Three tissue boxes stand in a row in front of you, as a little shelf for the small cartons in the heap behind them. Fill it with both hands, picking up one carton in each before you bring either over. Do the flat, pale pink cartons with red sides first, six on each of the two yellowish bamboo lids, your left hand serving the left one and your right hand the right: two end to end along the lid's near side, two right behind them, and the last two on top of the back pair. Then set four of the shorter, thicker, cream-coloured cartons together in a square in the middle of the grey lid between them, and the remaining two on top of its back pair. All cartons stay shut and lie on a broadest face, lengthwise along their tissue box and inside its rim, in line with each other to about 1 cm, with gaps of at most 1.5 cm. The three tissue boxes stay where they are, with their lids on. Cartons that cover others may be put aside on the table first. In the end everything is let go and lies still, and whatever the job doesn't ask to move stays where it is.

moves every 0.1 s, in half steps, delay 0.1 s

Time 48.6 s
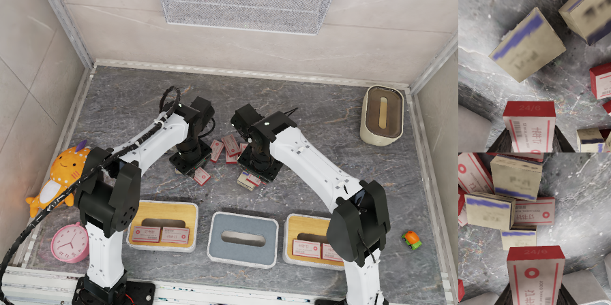C563 R529704333499600502591502459037 L484714342508599487581502558038

R589490464495342492490 L471438473506658501490
R583492467496338496490 L469440473506662501490
R579492472498336500490 L469444473506664501490
R576490478500336504490 L471442473508666499490
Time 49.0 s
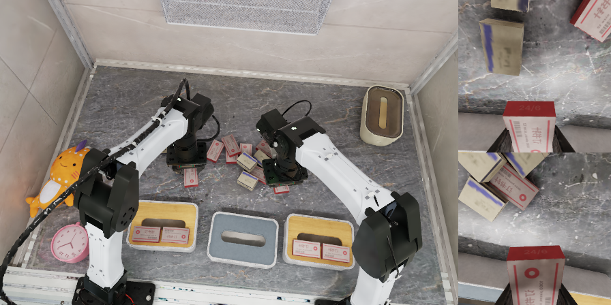C563 R544703326502600498595499531037 L479711338498599483599500488038

R580492477500334504490 L473444473508666497490
R582492475500334504490 L469450469508664499490
R576492476500350504490 L466456467506664501490
R572490476500364504490 L467460469506666501490
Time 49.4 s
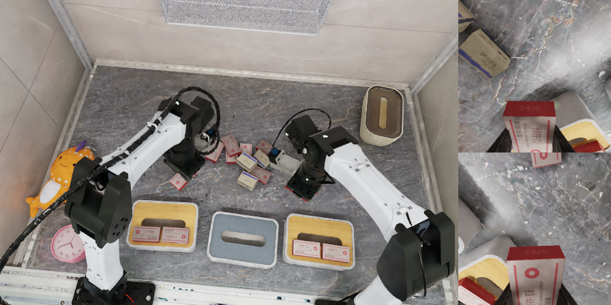C563 R558702321502600499550499587037 L474706333490599489562498421038

R543492487501404506490 L474458479508648499490
R518498496499438506490 L478458484510632497490
R498502502498464504490 L489464495510590497490
R494506501496480504490 L498472500510556497490
